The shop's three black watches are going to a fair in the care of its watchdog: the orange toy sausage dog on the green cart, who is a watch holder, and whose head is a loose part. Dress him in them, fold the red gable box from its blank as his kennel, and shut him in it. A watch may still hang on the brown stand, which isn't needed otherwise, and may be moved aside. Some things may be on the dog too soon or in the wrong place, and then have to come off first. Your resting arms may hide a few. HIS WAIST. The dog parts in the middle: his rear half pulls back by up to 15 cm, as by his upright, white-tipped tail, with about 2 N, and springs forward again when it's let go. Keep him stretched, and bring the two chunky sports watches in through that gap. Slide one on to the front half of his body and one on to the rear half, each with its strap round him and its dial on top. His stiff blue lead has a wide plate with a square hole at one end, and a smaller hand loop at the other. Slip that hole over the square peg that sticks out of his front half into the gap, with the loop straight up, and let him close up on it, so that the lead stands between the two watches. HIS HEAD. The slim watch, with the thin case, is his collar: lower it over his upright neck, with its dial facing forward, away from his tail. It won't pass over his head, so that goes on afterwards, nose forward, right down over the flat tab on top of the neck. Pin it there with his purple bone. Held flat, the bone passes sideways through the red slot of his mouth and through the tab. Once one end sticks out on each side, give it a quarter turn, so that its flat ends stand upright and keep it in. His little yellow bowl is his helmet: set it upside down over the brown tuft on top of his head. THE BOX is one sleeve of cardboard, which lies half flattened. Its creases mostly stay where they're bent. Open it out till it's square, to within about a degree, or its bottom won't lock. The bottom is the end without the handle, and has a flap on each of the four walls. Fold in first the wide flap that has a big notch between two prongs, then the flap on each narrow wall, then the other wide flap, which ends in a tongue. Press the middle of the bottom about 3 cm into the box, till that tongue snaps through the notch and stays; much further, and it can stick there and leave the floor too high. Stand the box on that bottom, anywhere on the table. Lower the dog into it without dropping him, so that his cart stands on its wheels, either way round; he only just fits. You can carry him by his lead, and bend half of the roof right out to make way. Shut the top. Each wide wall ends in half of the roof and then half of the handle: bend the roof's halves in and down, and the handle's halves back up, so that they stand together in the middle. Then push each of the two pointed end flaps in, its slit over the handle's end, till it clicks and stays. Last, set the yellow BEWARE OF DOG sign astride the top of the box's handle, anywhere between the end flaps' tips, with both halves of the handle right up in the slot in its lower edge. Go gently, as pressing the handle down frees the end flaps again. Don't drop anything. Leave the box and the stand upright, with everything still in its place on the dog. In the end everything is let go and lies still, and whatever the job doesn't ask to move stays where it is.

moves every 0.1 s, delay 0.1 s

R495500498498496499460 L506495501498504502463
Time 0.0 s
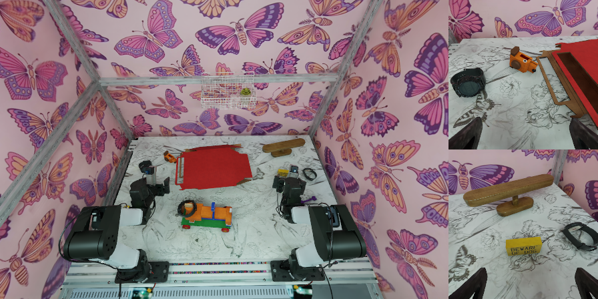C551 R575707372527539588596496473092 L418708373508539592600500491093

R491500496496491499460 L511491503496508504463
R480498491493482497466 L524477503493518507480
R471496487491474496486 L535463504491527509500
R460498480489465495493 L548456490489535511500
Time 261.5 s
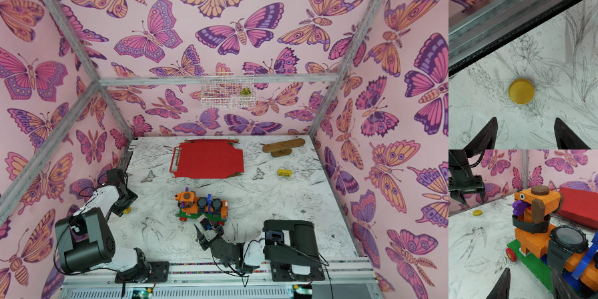C551 R470701317437519575576497564043 L381718340472595515548500588061

L492513503
L495513502
L497512500
L497514499
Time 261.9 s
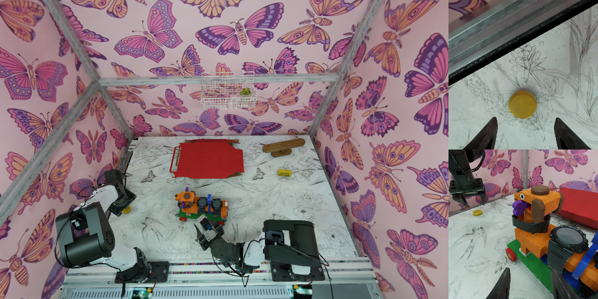C551 R470701317437519575576497564043 L378721342471594516548500588061

L498513500
L498514500
L499512499
L499511499
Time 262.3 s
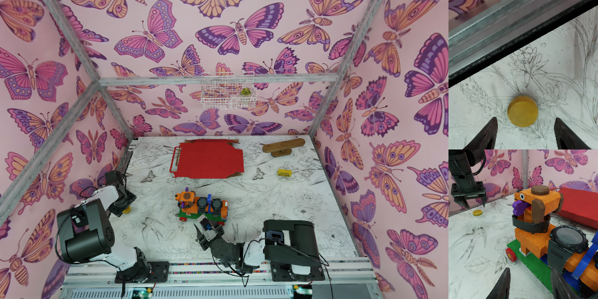C551 R470701317437519575576497564043 L377724342471594516549501587061

L498512499
L499513498
L500512498
L501509498
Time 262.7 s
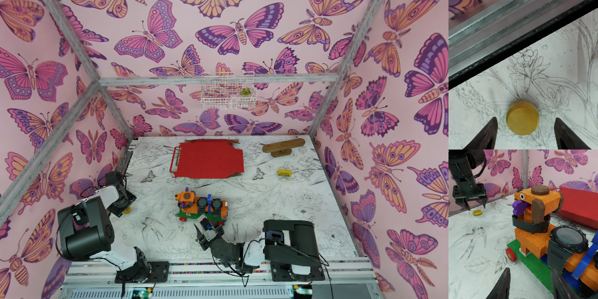C551 R470701317437519575576497564043 L377726342470594516548501587061

L501506498
L501506497
L502506497
L502506496
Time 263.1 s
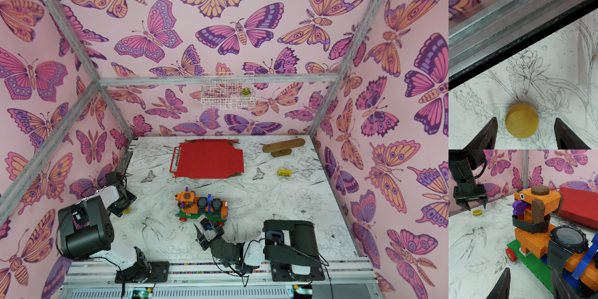C551 R470701317437519575576497564043 L376726343470594516549500587061

L502506496
L502506496
L502506496
L502506496
L502505497
L501502500
hold
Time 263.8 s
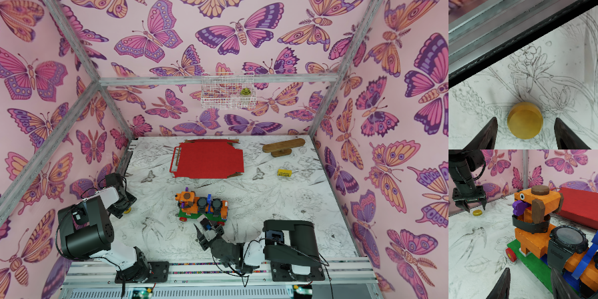C551 R470701317437519575576497564043 L377727342472595516549500587061

hold
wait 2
L499503499
L499506499
L499508499
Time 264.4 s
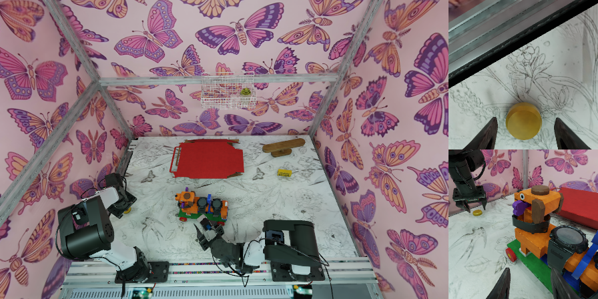C551 R470701317437519575576497564043 L377727342472595517549499587061

L500509498
L499506499
L499503500
hold
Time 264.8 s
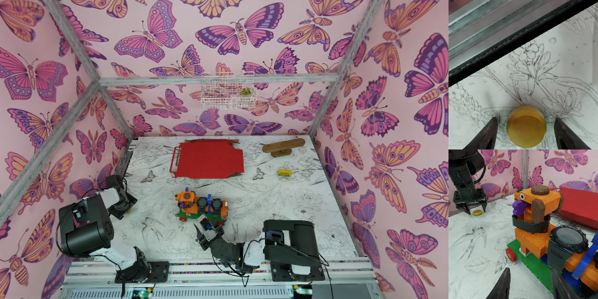C551 R470701317437519575576497564043 L376730341472595516549499587061

hold
hold
hold
hold
L501500499500500500460
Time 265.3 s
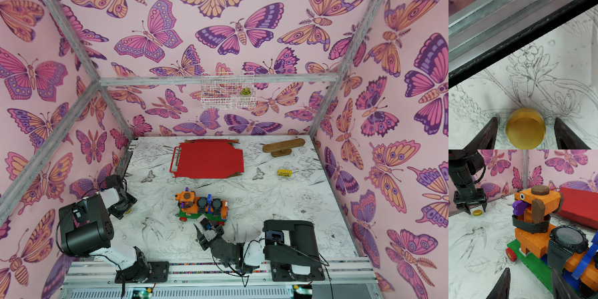C551 R470701317437519575576497564043 L376730342472595517549499587061

L501500499500500500460
L501500500500500500460
L501500500500500500462
L501500500500500500462
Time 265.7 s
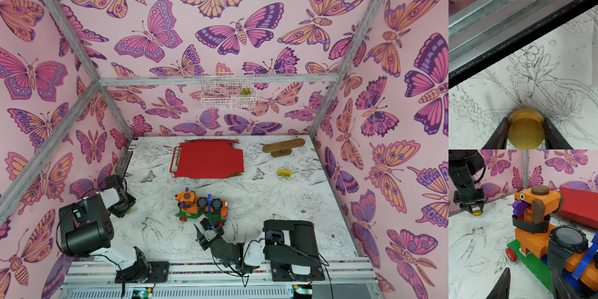C551 R470701317437519575576497564043 L376730342472595517549499587039

L501500500500500500462
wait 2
L501492500
L501483500
L504471501500502500490
L506459503500505500490
L519449510501516500490
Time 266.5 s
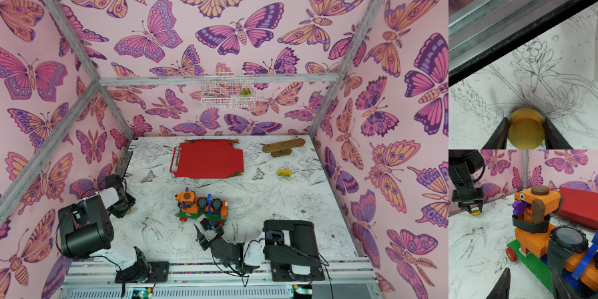C551 R470701317437519575576497564043 L377726341473595515550500587039

L532447513500525500490
L549448511497536499490
L556449507496542498490
L559451502495544498490
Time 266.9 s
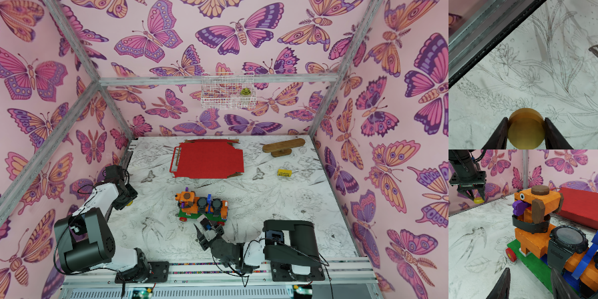C551 R470701317437519575576497564043 L388711346479595524574500568039

L559453498495546498490
L560456494496547499490
L559458491497547499490
L558460488498547499490
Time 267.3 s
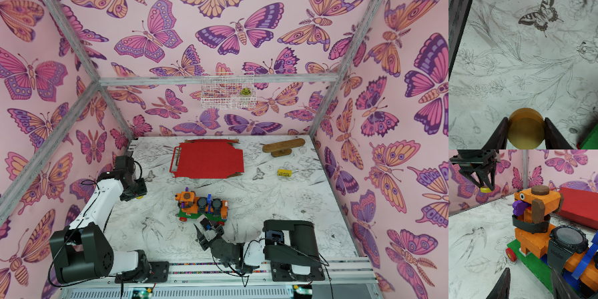C551 R470701317437519575576497564043 L406698347492596527596501527039

L558460487499547499490
L557463486500547499490
L557465485501547499490
L556467485501547499490
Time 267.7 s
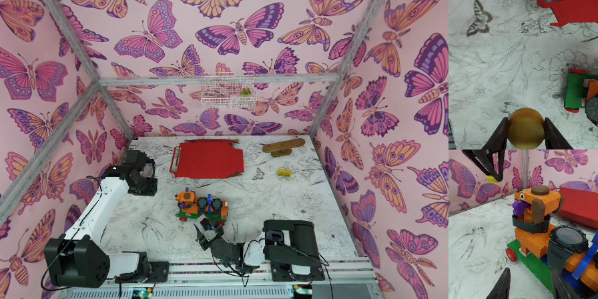C551 R470701317437519575576497564043 L424689345505596527598501479039

L555468485502547499490
L556472485503547498490
L556477485503547498490
L555482486502545498490
